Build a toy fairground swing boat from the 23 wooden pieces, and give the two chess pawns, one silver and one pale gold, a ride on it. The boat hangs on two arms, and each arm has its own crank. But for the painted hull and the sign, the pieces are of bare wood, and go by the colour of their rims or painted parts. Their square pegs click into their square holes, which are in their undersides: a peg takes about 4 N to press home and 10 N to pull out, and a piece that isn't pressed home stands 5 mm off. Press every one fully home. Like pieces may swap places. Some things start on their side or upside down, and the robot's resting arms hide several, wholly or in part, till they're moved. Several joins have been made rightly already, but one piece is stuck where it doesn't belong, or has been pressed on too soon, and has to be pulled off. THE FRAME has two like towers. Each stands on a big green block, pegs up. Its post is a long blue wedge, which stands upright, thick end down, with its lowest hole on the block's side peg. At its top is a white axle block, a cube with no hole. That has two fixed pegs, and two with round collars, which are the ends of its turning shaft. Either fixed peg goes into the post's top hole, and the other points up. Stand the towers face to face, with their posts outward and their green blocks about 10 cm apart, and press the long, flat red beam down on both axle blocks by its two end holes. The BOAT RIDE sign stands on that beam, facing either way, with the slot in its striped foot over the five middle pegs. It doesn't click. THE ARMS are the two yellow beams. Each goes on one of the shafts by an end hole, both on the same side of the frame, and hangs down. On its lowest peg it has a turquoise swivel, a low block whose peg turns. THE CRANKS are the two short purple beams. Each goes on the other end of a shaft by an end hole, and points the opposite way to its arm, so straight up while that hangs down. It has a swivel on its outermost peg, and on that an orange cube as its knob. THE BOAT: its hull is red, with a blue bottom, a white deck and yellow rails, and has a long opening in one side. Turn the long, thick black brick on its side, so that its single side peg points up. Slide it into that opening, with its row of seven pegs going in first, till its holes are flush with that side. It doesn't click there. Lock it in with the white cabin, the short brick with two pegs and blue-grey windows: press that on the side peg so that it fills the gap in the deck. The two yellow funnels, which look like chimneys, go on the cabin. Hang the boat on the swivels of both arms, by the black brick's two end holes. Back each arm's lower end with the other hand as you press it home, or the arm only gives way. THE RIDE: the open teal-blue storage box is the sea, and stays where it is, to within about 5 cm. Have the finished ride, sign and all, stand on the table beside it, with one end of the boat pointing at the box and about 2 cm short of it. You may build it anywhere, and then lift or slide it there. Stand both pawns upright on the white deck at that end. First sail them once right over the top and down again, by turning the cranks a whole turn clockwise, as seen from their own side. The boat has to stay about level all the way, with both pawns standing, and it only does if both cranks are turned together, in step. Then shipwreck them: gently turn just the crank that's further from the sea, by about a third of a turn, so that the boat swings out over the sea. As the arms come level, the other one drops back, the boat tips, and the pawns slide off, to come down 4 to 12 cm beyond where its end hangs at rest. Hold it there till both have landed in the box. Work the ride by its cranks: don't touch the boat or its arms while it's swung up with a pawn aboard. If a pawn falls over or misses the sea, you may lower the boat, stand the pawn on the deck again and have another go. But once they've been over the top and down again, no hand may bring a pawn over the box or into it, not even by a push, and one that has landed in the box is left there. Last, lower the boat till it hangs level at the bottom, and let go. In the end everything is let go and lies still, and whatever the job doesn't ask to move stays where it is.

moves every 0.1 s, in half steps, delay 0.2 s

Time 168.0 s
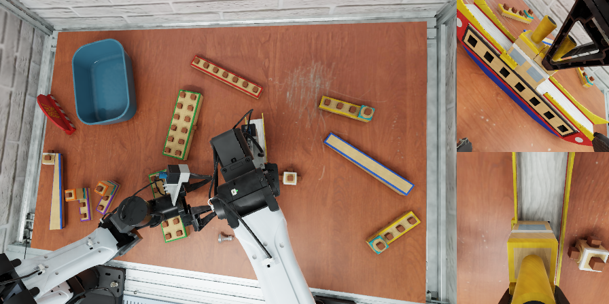C579 R494652253500599512600499509031 L470655243590530531543438434093

R514552463479498491490
R512552465477498489490
R514552465478498493490
R516552465478500495490
R516552463480498495490
R516554461482498495490
R512546467484498495490
R508536475486498495490
R505526482490498495490
R503514490494498496490
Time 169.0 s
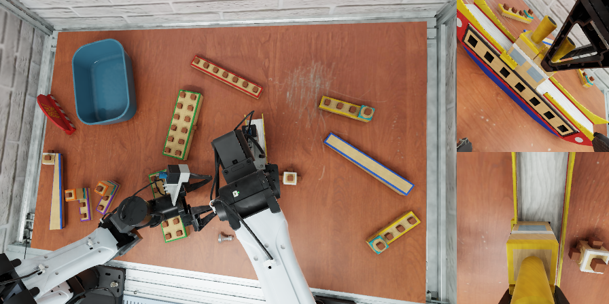C579 R494653253500599513600499508031 L470655243590530531543438434093

R502508496498498498490
R502500502500500500490
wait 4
R500500500500500500538
R500500500500500500538
R500500500500500500532
hold
R500494498
R500496498
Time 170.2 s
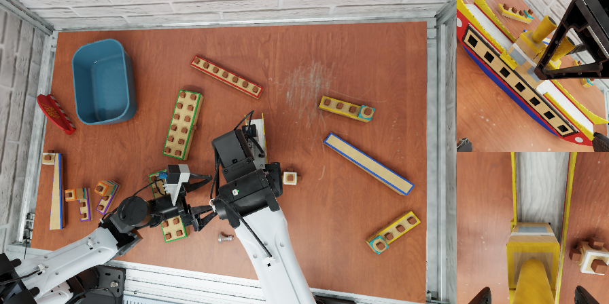C579 R494653253500599513600499508067 L470655243590530531543438434093

R500496498
R502496500
R502496500
R500496498
R500496498
R500496498
R500496500
R502496500
R500496500
R500496498
R500496500
R500496500
R500496500
R500496498
R500496498
R500496500
R502496500
R502496500
R500496498
R500496500
R500496498
R500476496
R502456494
R508418495500496500500
R512384501502494500500
R533372516500480498500
R556380524496468494500
R576412525489458491500
R578450521481450487500
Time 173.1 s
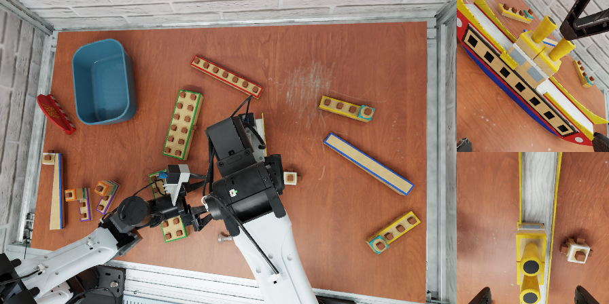C579 R495638257499599516599499511067 L470655243590530531543438434093

R556488502477454487500
R554502503477452489500
R559504508482450493500
R547498511486458497500
R553510515488458499500
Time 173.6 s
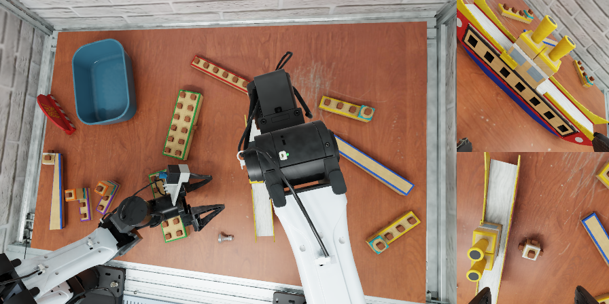C579 R509629265503599512595494531067 L470655243590530531543438434093

R553524515488456501500
R547526513488458501500
R547536515490458503500
R549542519492458505500
R547546519494458504500
